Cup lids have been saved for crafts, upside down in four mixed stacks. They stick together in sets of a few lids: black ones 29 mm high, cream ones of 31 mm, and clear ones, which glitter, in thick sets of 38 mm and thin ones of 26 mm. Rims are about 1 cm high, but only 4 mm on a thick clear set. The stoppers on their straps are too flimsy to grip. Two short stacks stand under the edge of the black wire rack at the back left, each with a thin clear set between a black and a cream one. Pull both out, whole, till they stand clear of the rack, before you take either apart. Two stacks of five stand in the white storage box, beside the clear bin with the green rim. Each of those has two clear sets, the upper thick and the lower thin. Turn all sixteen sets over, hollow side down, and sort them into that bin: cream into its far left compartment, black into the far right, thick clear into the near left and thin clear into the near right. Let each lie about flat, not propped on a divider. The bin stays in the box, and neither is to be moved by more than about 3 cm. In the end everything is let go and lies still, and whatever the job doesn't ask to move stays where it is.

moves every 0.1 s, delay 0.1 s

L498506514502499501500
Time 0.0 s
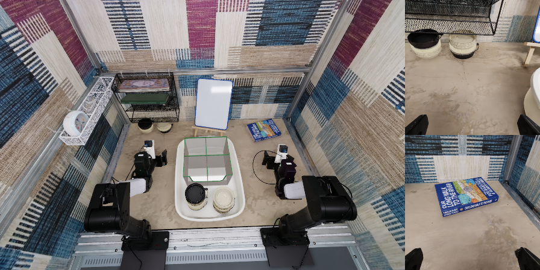C550 R592695382516520597599497484091 L433695387505534594600494496092

L497512527503498501500
L497509527504498501500
L496499534508498501500
L496491540513497502500
L495495548513497502500
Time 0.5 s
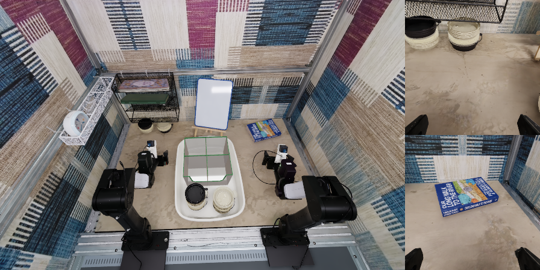C550 R592695382516520597599497484091 L432703395504536593600495498092

L496496535511497502500
L496495534510497502500
L496494538511497502500
L496500546511497502500
L497502534509498502500
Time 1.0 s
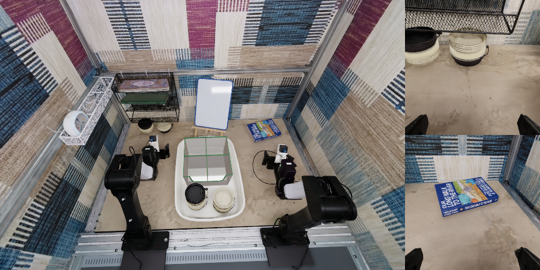C550 R592695382516520597599497484091 L430708410501529596600496500092

L497504532508498502500
L497502532508498502500
L497502536508498502500
L498504530506498502500
L499501520505498502500
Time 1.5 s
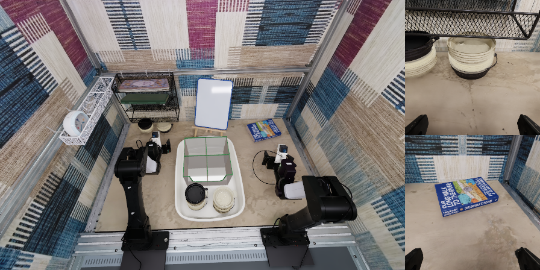C550 R592695382516520597599497484091 L429713421499525597600497502092

L499500517504499502500
L499500515504499502500
L499501515504499501500
L499502513503499501500
L500502512
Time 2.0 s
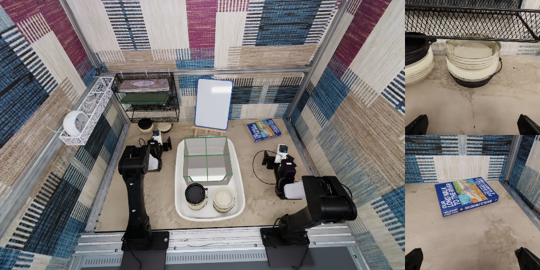C550 R592695382516520597599497484091 L429716426498523597600497503092

L500500512
L500501511
L500503510
L500503507
L500503505
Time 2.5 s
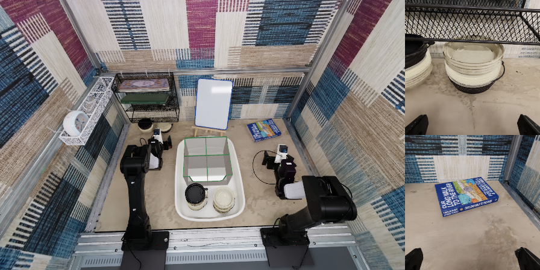C550 R592695382516520597599497484091 L429716430497521598600498503092

L501501503
L501501503
L500501503
L500501503
L501501502
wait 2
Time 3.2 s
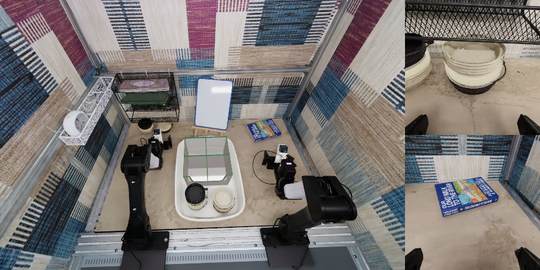C550 R592695382516520597599497484091 L429717430497521598600498504092

hold
L499499501
hold
L499501510
L499503518
L498505529
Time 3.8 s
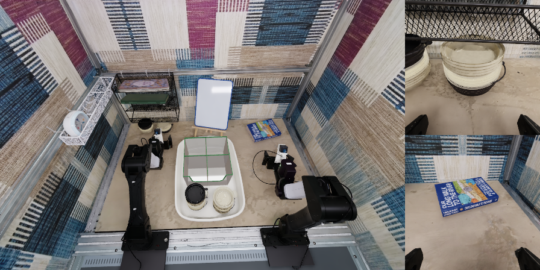C550 R592695382516520597599497484091 L429716434497519598600498504092

L498509530
L499511521497500500500
L499512516496500500500
L499512514495500500500
L499510516496500500500
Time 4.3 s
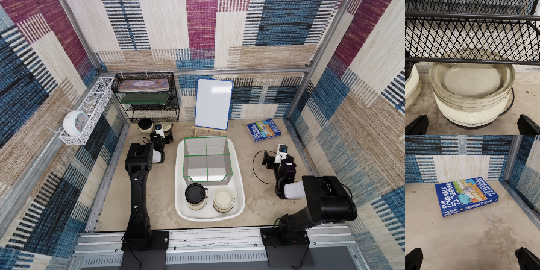C550 R592695382516520597599497484091 L429717443497517599600498504092

L498509514496500500500
L499509508496500500500
L499510506496500500500
L499510505496500500500
L499509507496500500500
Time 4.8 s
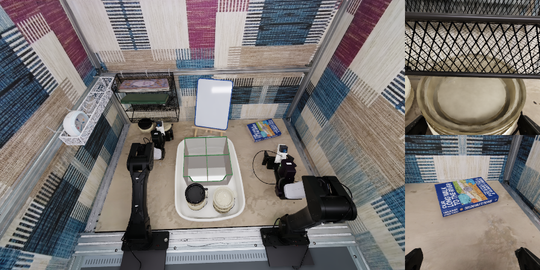C550 R592695382516520597599497484091 L429717449497517598600499504092

L499508507496500500500
L499507508497500500500
L499508506497500500500
L499508502497500500500
L499508500496500500500
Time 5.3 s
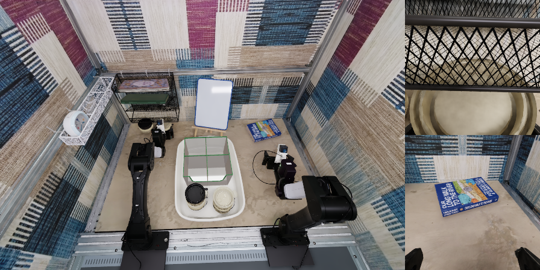C550 R592695382516520597599497484091 L429718452497518598600499504092

L499507499497500500500
L499506499
L499505499
L499504499
L499504499
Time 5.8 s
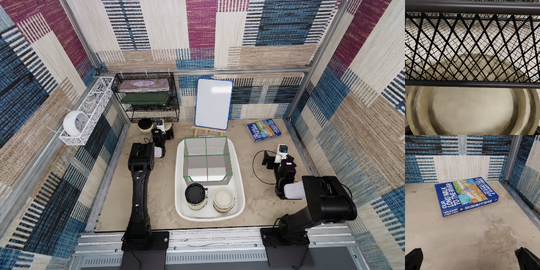C550 R592695382516520597599497484091 L429719452497519598600499503092

L499503500
hold
hold
hold
hold
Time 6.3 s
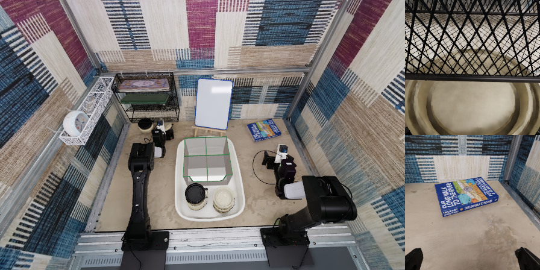C550 R592695382516520597599497484091 L429720451497521598600499504092

hold
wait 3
L501499500500500500487
L500499500500500500487
L500499500500500500489
L500499500500500500490
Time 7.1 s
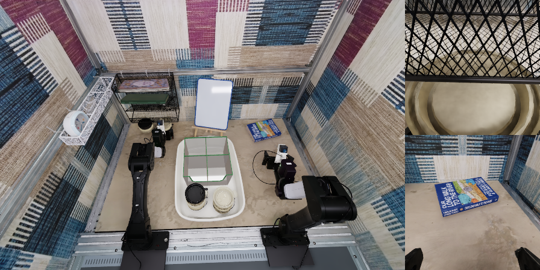C550 R592695382516520597599497484091 L429720452497520598600499504090

L500499500500500500490
hold
L500498494
L501496487
L501496475
L501496465
L501495458
L501495455
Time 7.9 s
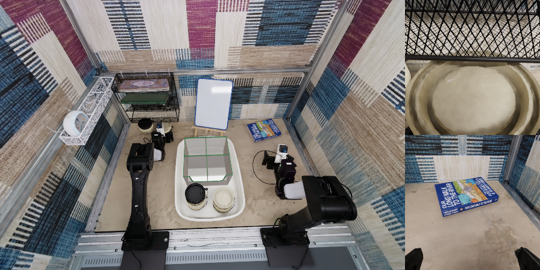C550 R592695382516520597599497484091 L429720443497520598600499504090

L501495467
L502494467
L504494464500501500490
L504494464
L507494463
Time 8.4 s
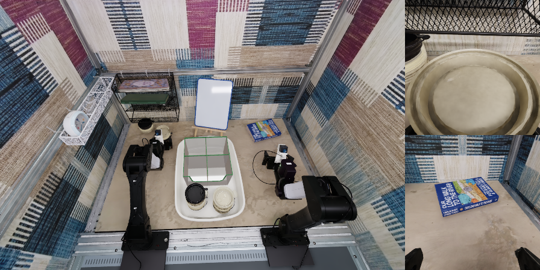C550 R592695382516520597599497484091 L429720430497521598600499504089

L508494464501502500490
L509494464
L508495469
L507495474
L507495478500502500490
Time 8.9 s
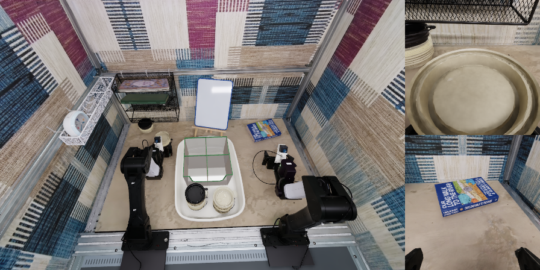C550 R592695382516520597599497484091 L431720418498520598600499502089

L506495481
L505495484
L505496486
L505497487
L505499487
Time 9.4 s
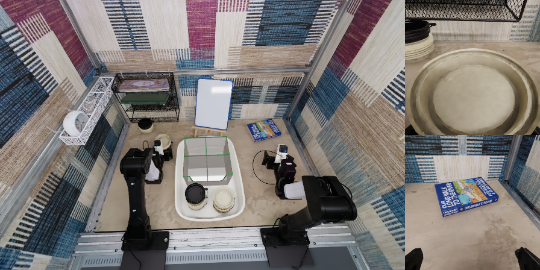C550 R592695382516520597599497484091 L432720412499520598600499502089

L505500486
L504500488
L504500490
L503500492
L503500493
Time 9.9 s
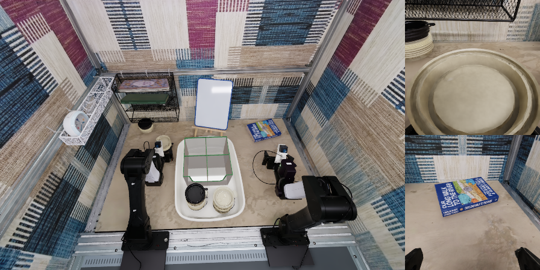C550 R592695382516520597599497484091 L433720410499519598600499501089

L502500494
L502500494
L502500495
L501500497
hold
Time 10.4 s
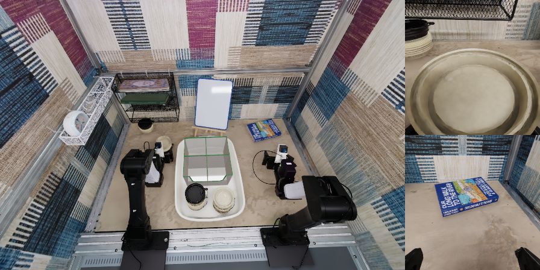C550 R592695382516520597599497484091 L434720409500520598600499500089

hold
hold
hold
hold
L500500500500500500514
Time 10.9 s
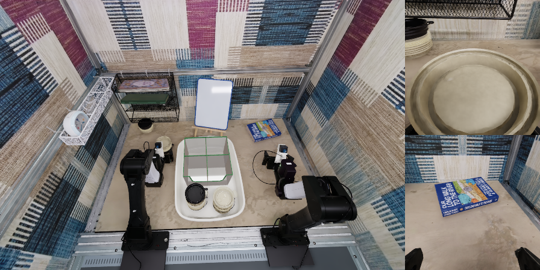C550 R592695382516520597599497484091 L434720409500520598600499500089

hold
hold
L500497500
L500496501
L500496501
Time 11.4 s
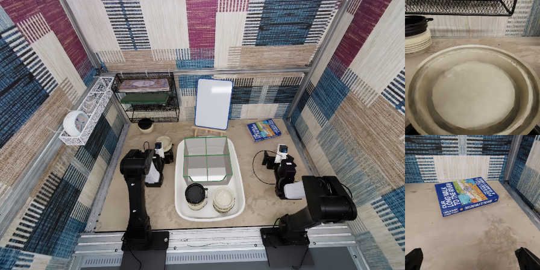C550 R592695382516520597599497484091 L434721408500522598600499500092

L500495490
L499494479
L499491468
L498487464503500499500
L485473475504497500500
L471459487506493500500
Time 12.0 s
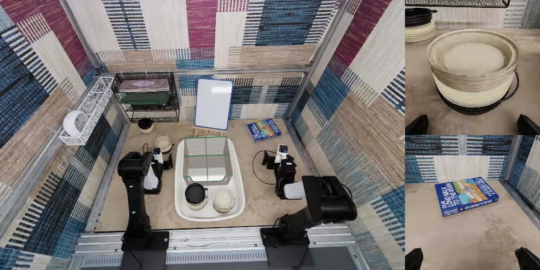C550 R592695382516520597599497484091 L434721397500526597600499500092

L461455507507491500500
L458466516504490500500
L463486519499492499500
L468498525497493499500
L469501530497494499500
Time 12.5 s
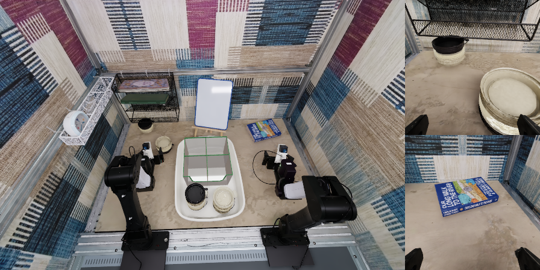C550 R592695382516520597599497484091 L418706400487519597599500513092

L471500533498495499500
L473509535498495499500
L475521536496496499500
L478526535495497498500
L480527535496497498500
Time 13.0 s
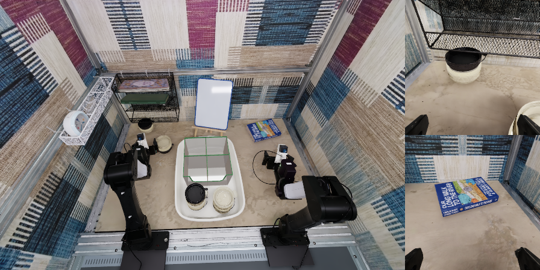C550 R592695382516520597599497484091 L410704413482516597598499518092

L483527531496498499500
L486530527495498499500
L488527522496498499500
L489519515497499499500
L491517513
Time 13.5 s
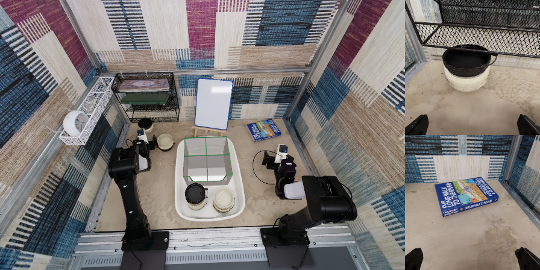C550 R592695382516520597599497484091 L406710424481519596598499520092

L491517511
L492518511
L493518510
L493517509
L493516509
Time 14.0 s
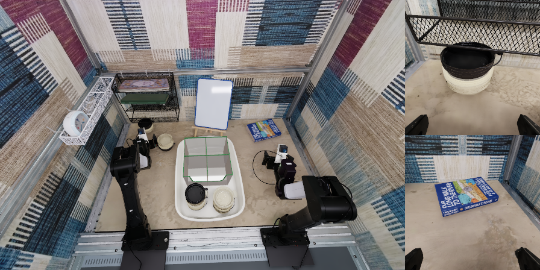C550 R592695382516520597599497484091 L404713428480520596598499520092

L492515509
L493516507
L493517504
L494517502
L494517501
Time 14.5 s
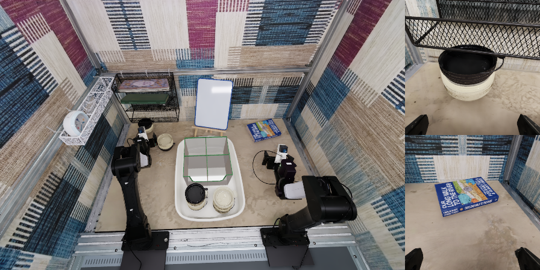C550 R592695382516520597599497484091 L404713430480518596598499521092

L495517501
L495517501
L495517501
L496516499
L498516497497499500500
L499508498
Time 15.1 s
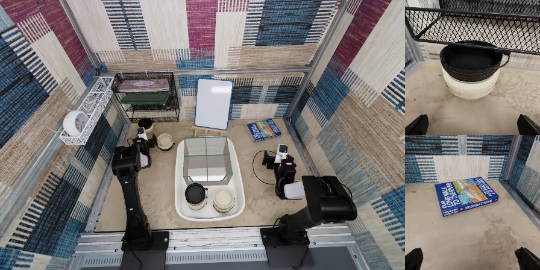C550 R592695382516520597599497484091 L402717431479520596598498521092

L500495500
L500490501
L500491501
L501491501
L501491501
L501492501
L501492501
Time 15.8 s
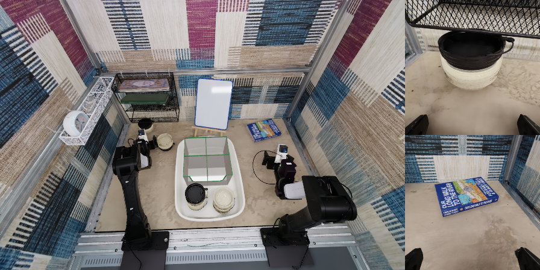C550 R592695382516520597599497484091 L402719430479522595598499521092

L501493501
L501494501
L500495501
L498495510
L495496519
L493497531
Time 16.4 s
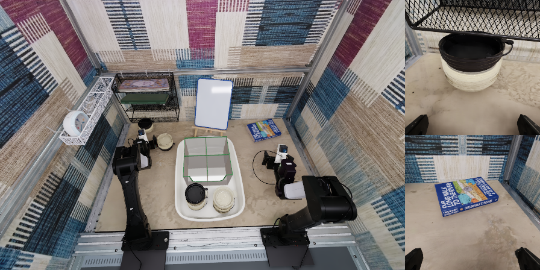C550 R592695382516520597599497484091 L402718431479520596598499521092

L492505535
L495522523495500499500
L496536517491500498500
L496538514490500498500
L496531517492500498500
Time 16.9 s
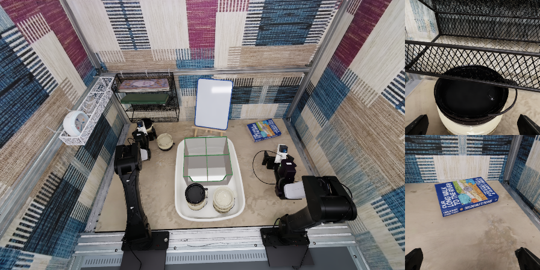C550 R592695382516520597599497484091 L400711443479514597598499521092

L496527515493500498500
L497527510494500498500
L498528507493500498500
L498530507493500498500
L498528508494500498500
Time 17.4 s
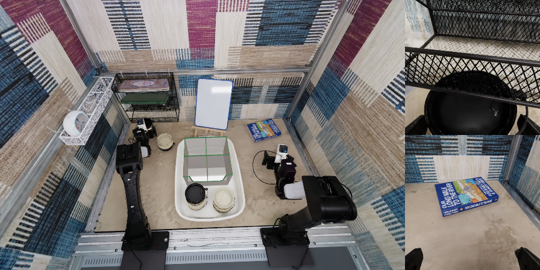C550 R592695382516520597599497484091 L399711448479514597598499521092

L498526509494500499500
L498527508494500499500
L498527506494500498500
L498527504494500498500
L499528501494500498500
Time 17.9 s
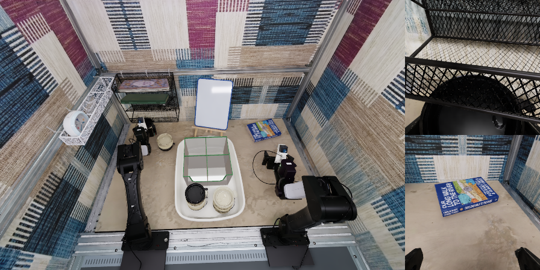C550 R592695382516520597599497484091 L398711451479515597598499521092

L499527501494500498500
L499526500495500499500
L499526500495500499500
L500524499495500499500
L500517499496500499500
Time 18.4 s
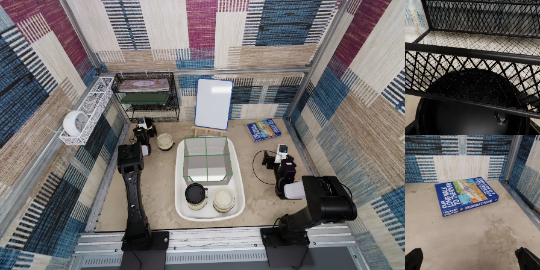C550 R592695382516520597599497484091 L398715451479516596598499521092

L500511499497500499500
L500511498497500498500
L500511498497500499500
L500510498497500499500
L500510498497500499500
L500510498497500499500
L500509498497500499500
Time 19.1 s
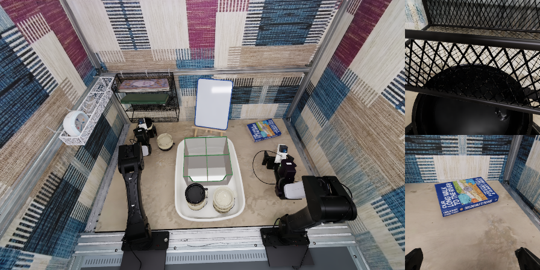C550 R592695382516520597599497484091 L398717451479518596598500522092

L500504499
L500489501503500500500
L500490501
L500490501
L500490501503500500487
L500490501503500500487
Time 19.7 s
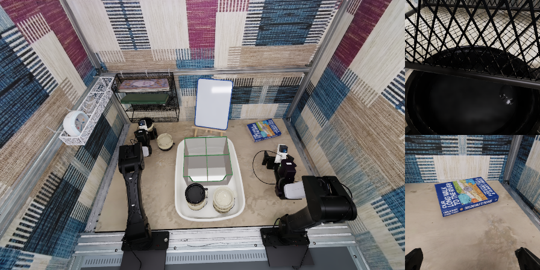C550 R592695382516520597599497484091 L398721451479522595598499522091

L500491501502500500490
L500491501502500500492
L500491501502500500492
L500491501502500500492
L502490495
L503488489
L505489478
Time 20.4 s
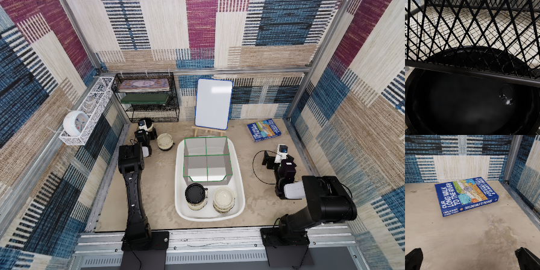C550 R592695382516520597599497484091 L398721449479522595598499522088

L506488472
L507488465503500501490
L507488463503500502490
L505487475504500502490
L504487474504500502490
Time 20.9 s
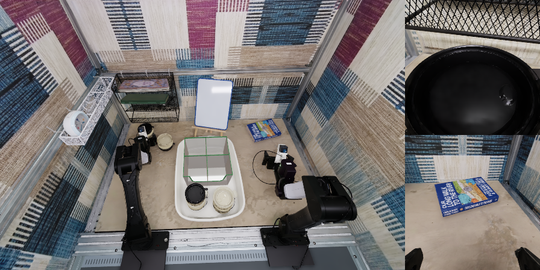C550 R592695382516520597599497484091 L401721434479524595597498522087

L503487471504500502490
L503487471504500502490
L501487470504499502490
L500487471505499502490
L500487471504499502490
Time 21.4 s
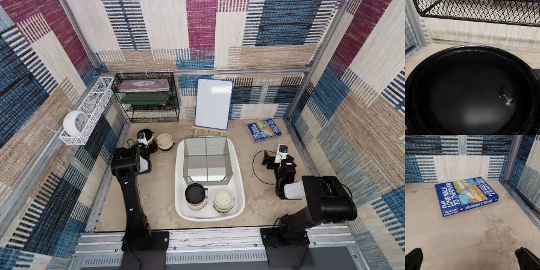C550 R592695382516520597599497484091 L403720422479524595597498522087

L499487476504499502490
L498487482504499502490
L498488486505499502490
L498488489505499502490
L498488492504499502490
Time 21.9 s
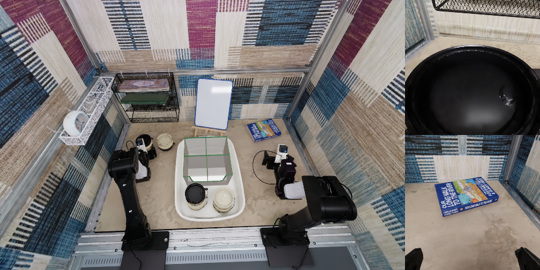C550 R592695382516520597599497484091 L404720412478523595597499523087

L498489493504499502490
L497490495504499502490
L497491495504499502490
L497492495503499501490
L497493496503499501490
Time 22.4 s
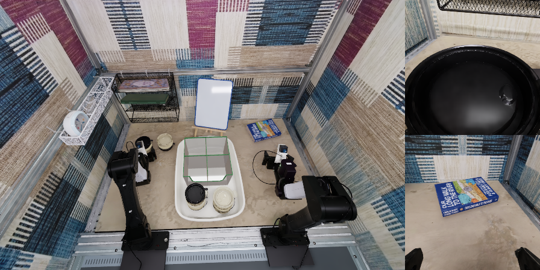C550 R592695382516520597599497484091 L404720408477522595597498524087

L497492498503499501490
L497492500503500502490
L497493501
L497493502
L497493502
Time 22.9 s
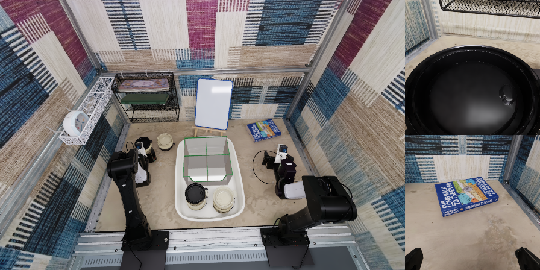C550 R592695382516520597599497484091 L404720407477522595597498524087

L498493502
L498493502
L499493502
L499494502
L500495502
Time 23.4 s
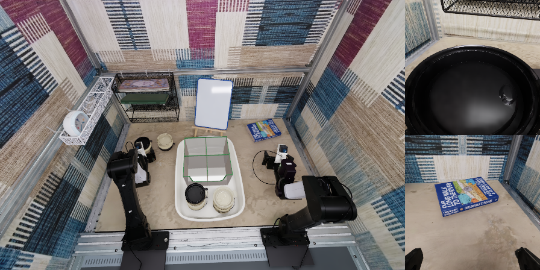C550 R592695382516520597599497484091 L403720407477520595597498524087

L500496502
L500497501
L500498501
L500498501
hold
